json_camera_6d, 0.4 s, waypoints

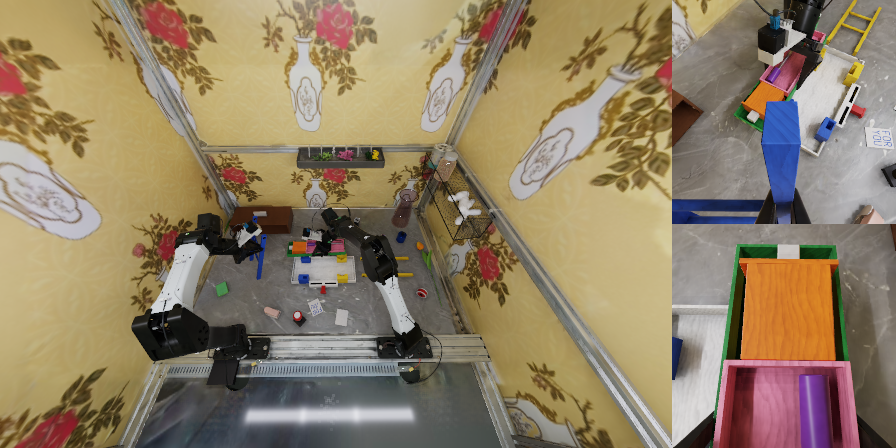R -103 117 977, -63 53 56, -3 -74 67, 78. L -296 94 765, 63 14 76, 53 64 -56, 10. Camera 893, -1 -65 -76
{"right": {"position": [-0.103, 0.117, 0.977], "rotation": [-0.774, -0.409, -0.484, -0.026, -0.743, 0.669], "gripper": 0.078}, "left": {"position": [-0.296, 0.094, 0.765], "rotation": [0.565, -0.754, -0.334, 0.527, 0.642, -0.557], "gripper": 0.010}}

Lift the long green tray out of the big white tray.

{"right": {"position": [-0.115, 0.089, 1.008], "rotation": [-0.745, -0.407, -0.528, -0.033, -0.768, 0.640], "gripper": 0.037}, "left": {"position": [-0.296, 0.093, 0.765], "rotation": [0.565, -0.754, -0.334, 0.527, 0.642, -0.557], "gripper": 0.000}}
